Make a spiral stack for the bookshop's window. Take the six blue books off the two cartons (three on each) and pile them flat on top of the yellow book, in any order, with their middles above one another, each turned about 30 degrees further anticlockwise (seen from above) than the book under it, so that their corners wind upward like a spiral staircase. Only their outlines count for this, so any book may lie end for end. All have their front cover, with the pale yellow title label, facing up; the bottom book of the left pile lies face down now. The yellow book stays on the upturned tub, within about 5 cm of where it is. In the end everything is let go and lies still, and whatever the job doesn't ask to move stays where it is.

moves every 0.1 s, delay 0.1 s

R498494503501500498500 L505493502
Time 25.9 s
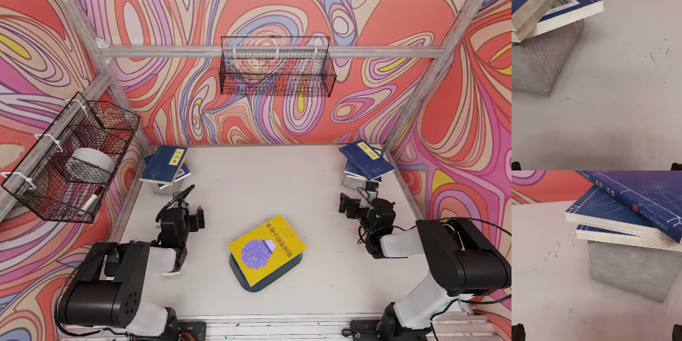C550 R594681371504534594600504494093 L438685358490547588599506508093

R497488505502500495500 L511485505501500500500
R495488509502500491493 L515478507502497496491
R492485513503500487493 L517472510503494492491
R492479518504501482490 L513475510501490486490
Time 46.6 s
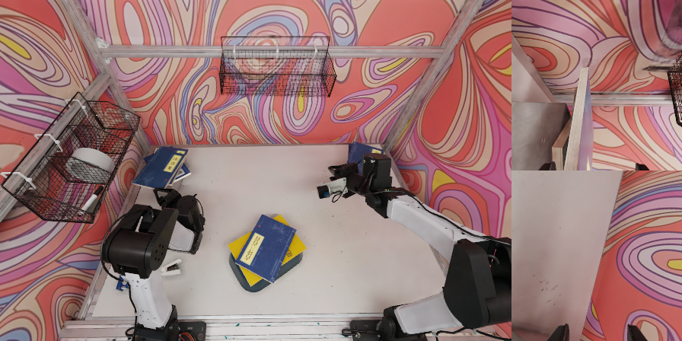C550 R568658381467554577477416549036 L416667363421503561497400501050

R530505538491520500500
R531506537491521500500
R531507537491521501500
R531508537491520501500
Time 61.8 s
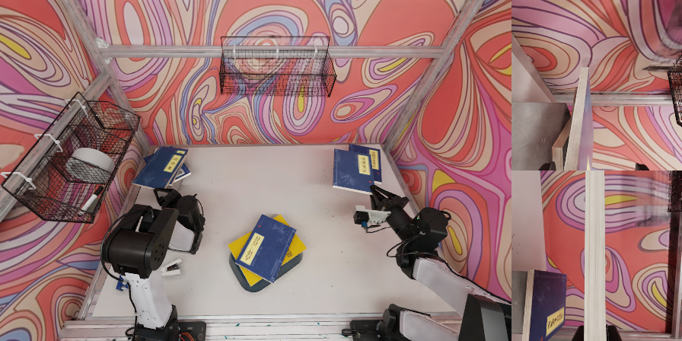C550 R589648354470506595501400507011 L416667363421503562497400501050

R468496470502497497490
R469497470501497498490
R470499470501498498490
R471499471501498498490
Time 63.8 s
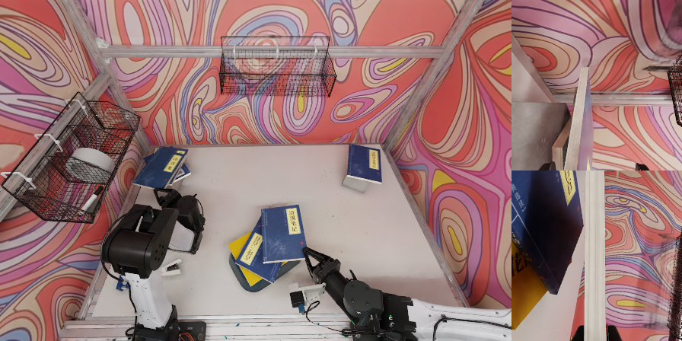C550 R533661310447519583483402512011 L416667363421503562497400501050

R483478491502503514490
R486475495502504515490
R488470497502504517490
R487473497502503516490
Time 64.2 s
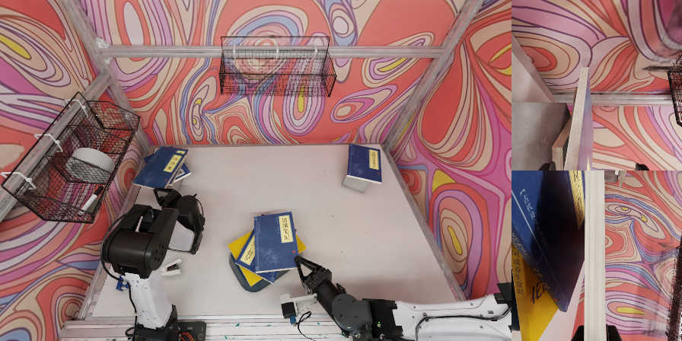C550 R527663305447519582482402511011 L416667363421503562497400501050

R489476497501503514490
R491477498501502514490
R492477499501502513490
R494480499501502513490
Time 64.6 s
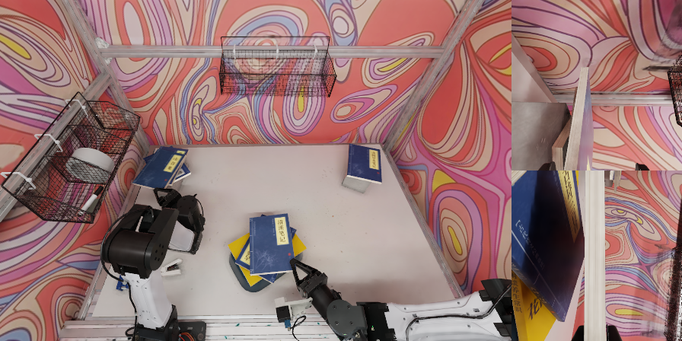C550 R525663304446517582484402510011 L416667363421503562497400501050

R494483498500502511490
R495484498500501511490
R496482500500502511490
R497481502500502511490
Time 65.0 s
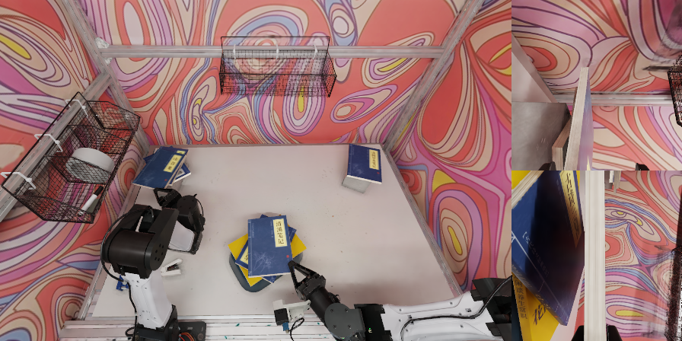C550 R524664303446517582485402510011 L416667363421503562497400501050

R497481502500502511490
R497480502501502510490
R497480502501501510490
R498480502501501510490
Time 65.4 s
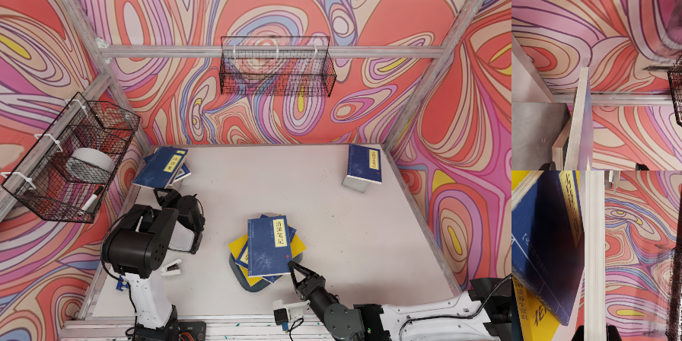C550 R524664303446516583486401511011 L416667363421503562497400501050

R498482502501501509490
R499486501500501507490
R500491501500501504490
R501496501
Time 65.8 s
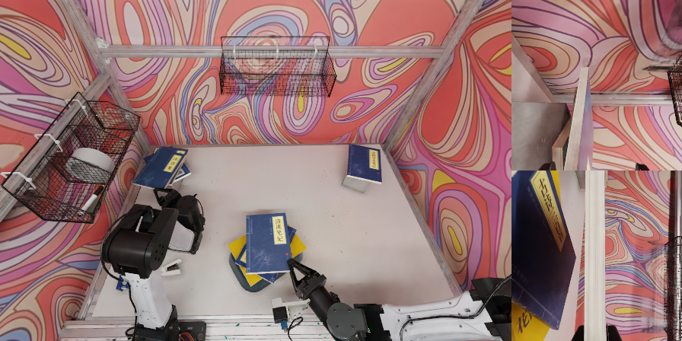C550 R523660303446512583493401510011 L416667363421503562497400501050

hold
R500502500
R500502500
R500502500
R500502500
R500502500
R500502500
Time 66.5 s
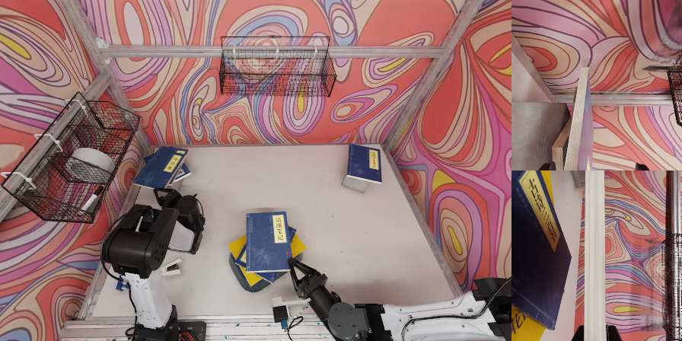C550 R523659303446511583495401510011 L416667363421503562497400501050

hold
hold
hold
hold
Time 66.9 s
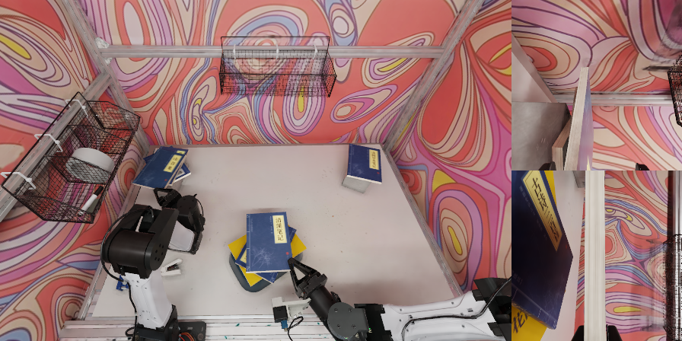C550 R523659303446512583494401510011 L416667363421503562497400501050

hold
R501500501 L505501505
R502501502501501500490 L511503509500501501500
R503508503500500499490 L511507514500500501500
R504516503500500498490 L507510516500498501500
R504523502 L492509516501495501500
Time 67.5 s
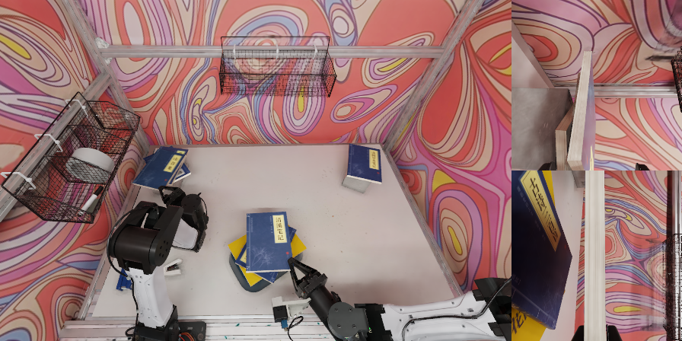C550 R523659304447511584495401510011 L419670367423503564498400502050

R504528500500499497490 L482506516502494501500
R503530500 L479504512501495501500
R502528501501498501490 L478502509501496501500
R501523501501498503490 L485501506
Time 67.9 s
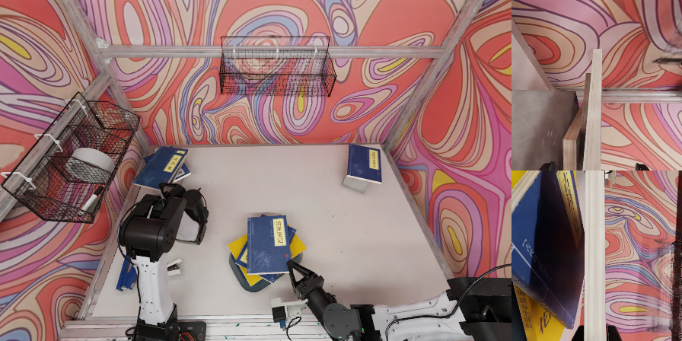C550 R523669304447514584490401511011 L415672371419502559498400501050

R501517500501498504490 L491501505
R503515499 L495501504500499501492
R503515499 L496500503500499501492
R504513498500498497536 L496500503500499501460
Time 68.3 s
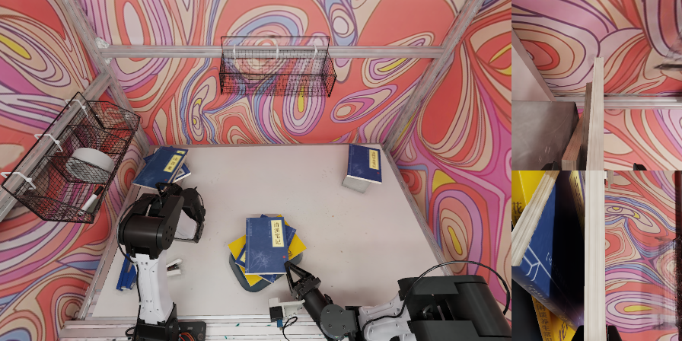C550 R522671305447510584498401510011 L413672373419502559498400500043

R505512498500498496536 L496500501500499501460
R506512498500498495525 L496500501500499501476
R506512498500498495500 L496502500499499501492
R506513498500498494500 L496502500500499500492
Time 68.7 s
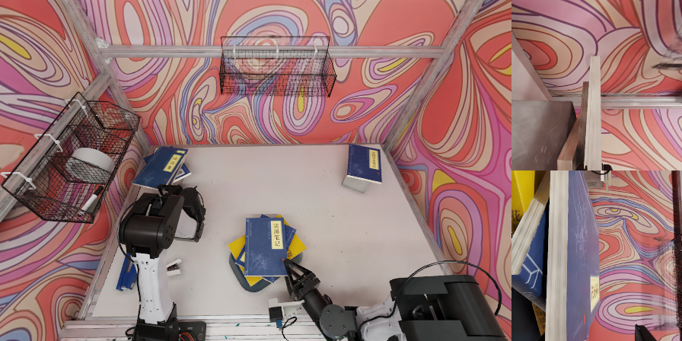C550 R521671304446509584500401510046 L413672373419501559499400500009

R507513498500498494500 L497502500500499500492
R507515497500498494500 L497495500
R507514495501499495500 L497488500
R506508493501500497500 L499484499
